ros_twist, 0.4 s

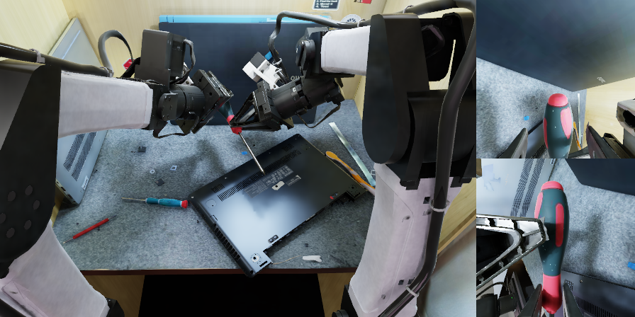R 377 -20 129, 6 82 -57, 40 -54 -74, 18. L 421 20 141, 66 -49 -58, 17 -65 74, 57. Camera -91 -4 574, 65 -2 -76, -2 -100 1

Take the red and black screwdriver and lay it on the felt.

right_twist: {linear: {x: -0.002, y: 0.001, z: 0.000}, angular: {x: 0.01, y: 0.00, z: -0.02}}
right_gripper: {position: 0.000}
left_twist: {linear: {x: 0.009, y: -0.008, z: -0.008}, angular: {x: -0.04, y: -0.01, z: 0.00}}
left_gripper: {position: 0.014}
